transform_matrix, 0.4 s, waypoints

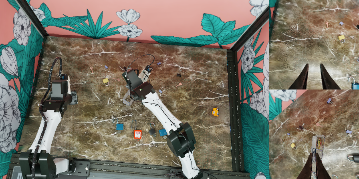R 436 -2 130, 47 7 -88, -40 -87 -29, 7. L 354 324 127, 48 3 -88, 15 -99 5, 29. Camera 61 -17 1226, 30 2 -95, 8 -100 0
right matrix: 0.787 -0.398 0.472 0.436 -0.486 -0.871 0.075 -0.002 0.381 -0.288 -0.879 0.130; gripper: 0.007
left matrix: 0.867 0.150 0.476 0.354 0.155 -0.987 0.029 0.324 0.474 0.049 -0.879 0.127; gripper: 0.029

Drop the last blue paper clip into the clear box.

right matrix: 0.787 -0.399 0.471 0.436 -0.486 -0.871 0.074 -0.002 0.380 -0.287 -0.879 0.130; gripper: 0.040
left matrix: 0.867 0.149 0.475 0.354 0.154 -0.988 0.029 0.324 0.474 0.048 -0.879 0.127; gripper: 0.030
